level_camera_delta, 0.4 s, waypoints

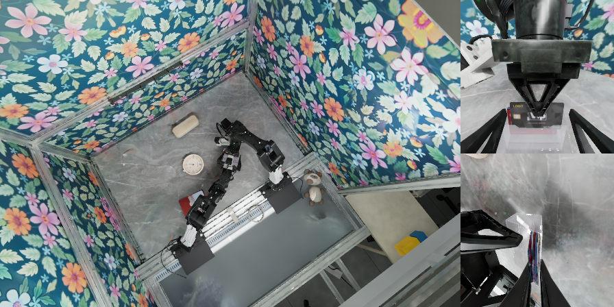R 15 1315 302, -10 94 -32, 24 34 91, 14. L 6 1306 275, 26 15 95, 96 1 -26, 95. Camera 1388, 0 98 21, 100 0 0

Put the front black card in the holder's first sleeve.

R500499501501500499495 L501498503500500500501
